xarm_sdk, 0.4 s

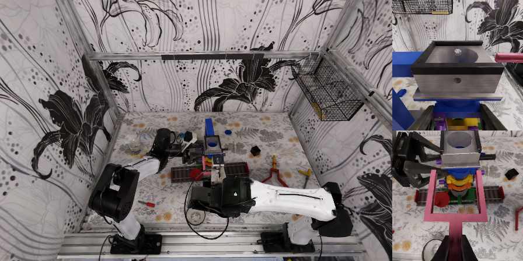R 161 -8 261, 72 4 -70, 3 -100 -3, 15. L 323 31 215, 8 -99 -15, -100 -8 0, 54. Camera -129 58 897, 64 0 -77, -1 -100 -1
right.set_servo_cartesian([161.0, -8.0, 261.2, -177.3, -45.8, -0.2])
right.set_gripper_position(142)
left.set_servo_cartesian([323.0, 31.3, 215.4, -179.4, -81.4, -85.8])
left.set_gripper_position(505)

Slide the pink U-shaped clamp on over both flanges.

right.set_servo_cartesian([168.8, -10.0, 254.1, -180.1, -45.3, 0.2])
right.set_gripper_position(0)
left.set_gripper_position(130)
